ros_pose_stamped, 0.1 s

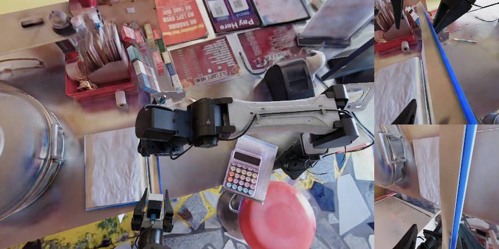R 301 26 358, 29 51 -81, -41 -70 -59, 55. L 197 87 314, 71 -56 -43, -67 -73 -16, 53. Camera 154 4 910, 24 -18 -95, -62 -79 -1
right_pose: {position: {x: 0.3007, y: 0.0261, z: 0.3575}, orientation: {x: -0.919, y: 0.247, z: -0.078, w: 0.298}}
right_gripper: {position: 0.0545}
left_pose: {position: {x: 0.1970, y: 0.0872, z: 0.3137}, orientation: {x: 0.770, y: -0.347, z: 0.520, w: 0.128}}
left_gripper: {position: 0.0526}

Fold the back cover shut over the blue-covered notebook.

right_gripper: {position: 0.0549}
left_pose: {position: {x: 0.1984, y: 0.0855, z: 0.3146}, orientation: {x: 0.770, y: -0.345, z: 0.521, w: 0.130}}
left_gripper: {position: 0.0517}
